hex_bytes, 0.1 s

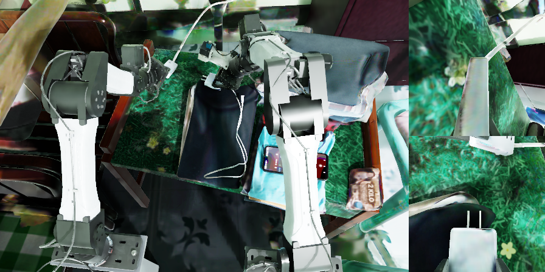R 6 686 588, -56 79 27, 37 -6 93, 43. L -170 739 674, 38 60 71, 55 -76 34, 20. Camera 794, -5 87 49, 100 5 0

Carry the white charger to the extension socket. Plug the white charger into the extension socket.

83F80581D7EE7FB80FCAB7E180A7C37EE84A90EFFF
